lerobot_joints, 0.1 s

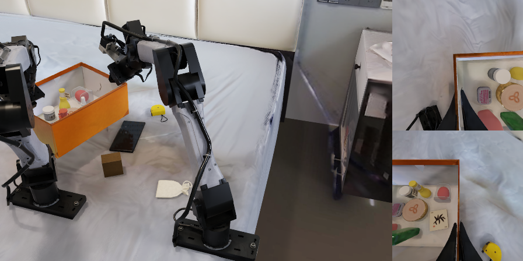R joints 42 129 113 -29 -23 -19, 404 220 164, 23 73 -64, 95 -32 -2, 4. L joints 32 60 50 -59 -17 -35, 163 391 152, 13 44 -89, 95 -32 -2, 4. Camera -589 -366 787, 77 24 -60, 29 -96 -1
{"right_j1.pos": 41.9, "right_j2.pos": 128.9, "right_j3.pos": 113.1, "right_j4.pos": -28.9, "right_j5.pos": -22.6, "right_j6.pos": -19.2, "right_grip.pos": 4, "left_j1.pos": 31.8, "left_j2.pos": 60.3, "left_j3.pos": 49.7, "left_j4.pos": -58.6, "left_j5.pos": -17.1, "left_j6.pos": -35.3, "left_grip.pos": 4}

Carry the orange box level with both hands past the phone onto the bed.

{"right_j1.pos": 44.5, "right_j2.pos": 137.2, "right_j3.pos": 125.2, "right_j4.pos": -33.7, "right_j5.pos": -23.9, "right_j6.pos": -21.8, "right_grip.pos": 0, "left_j1.pos": 38.1, "left_j2.pos": 60.3, "left_j3.pos": 44.9, "left_j4.pos": -55.2, "left_j5.pos": -16.4, "left_j6.pos": -35.0, "left_grip.pos": 0}
